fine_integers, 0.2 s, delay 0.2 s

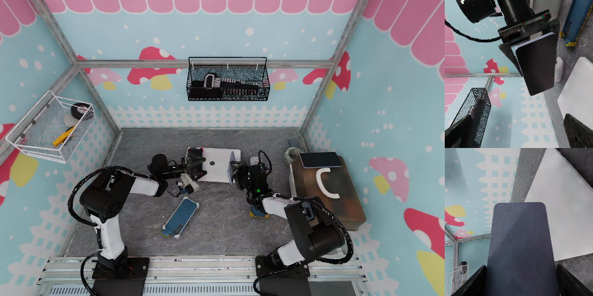R 374 -133 132, 79 48 -37, -29 -24 -93, 75. L 361 2 173, 21 -98 -1, -1 0 -100, 100. Camera -115 -71 896, 63 -1 -78, -1 -100 1
37362,-13290,13158,-17852,9443,-6984,7497,36134,179,17313,-2337,21248,-21120,9958

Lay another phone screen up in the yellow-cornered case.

35534,-6155,17345,-15166,5829,-5452,6434,36131,174,17321,-2330,21246,-21121,9980
